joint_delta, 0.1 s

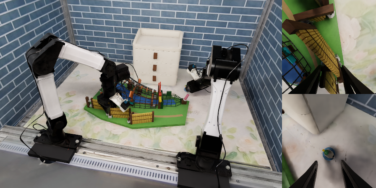R joints -3 119 72 -8 -27 -36, 488 -260 37, 53 42 -73, 64 -77 2, 56. L joints -42 93 57 -54 -1 74, 201 129 61, 1 1 -100, -90 43 0, 52. Camera -467 -153 704, 77 15 -62, 20 -98 0

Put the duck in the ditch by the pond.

R500500500500500500501 L504504491504502504460
